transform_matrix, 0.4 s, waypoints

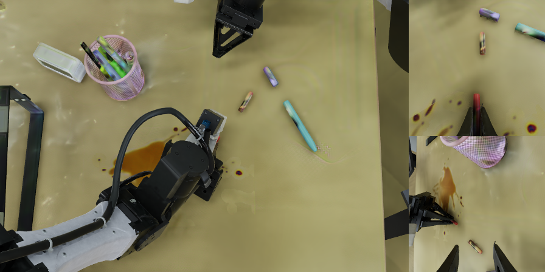R 370 -83 100, -30 61 -74, 78 -30 -56, 38. L 232 -12 14, 47 -56 -68, -77 -64 -1, 8. Camera 5 2 873, 28 -1 -96, -32 -94 -8
right matrix: 0.557 0.776 -0.295 0.370 0.737 -0.298 0.607 -0.083 0.383 -0.556 -0.738 0.100; gripper: 0.038
left matrix: 0.432 -0.769 0.471 0.232 -0.527 -0.639 -0.560 -0.012 0.732 -0.006 -0.681 0.014; gripper: 0.008

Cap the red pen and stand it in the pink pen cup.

right matrix: -0.108 0.912 -0.395 0.335 0.735 0.341 0.586 -0.102 0.670 -0.226 -0.707 0.090; gripper: 0.046
left matrix: 0.673 -0.738 0.051 0.256 -0.511 -0.514 -0.689 0.004 0.535 0.437 -0.723 0.096; gripper: 0.000
